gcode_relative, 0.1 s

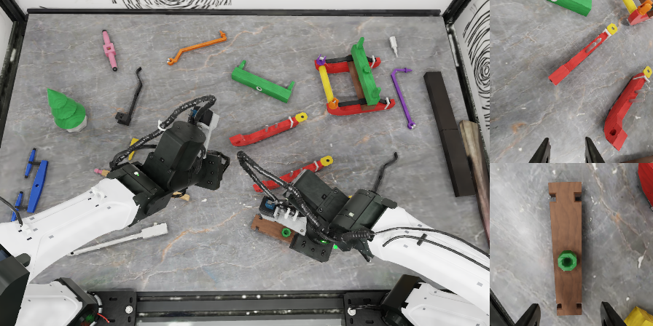R 144 -127 64, 8 18 -98, 92 -39 1, 51. L 291 41 95, 47 -50 -72, -36 -86 36, 29. Camera -7 5 853, 36 -2 -93, -1 -100 2

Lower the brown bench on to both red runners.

T1 G91 G1 X0.0 Y0.1 Z0.5 A0.0 B0.0 C0.0 S52.1
T2 G91 G1 X0.0 Y0.0 Z0.0 A0.0 B0.0 C0.0 S29.2
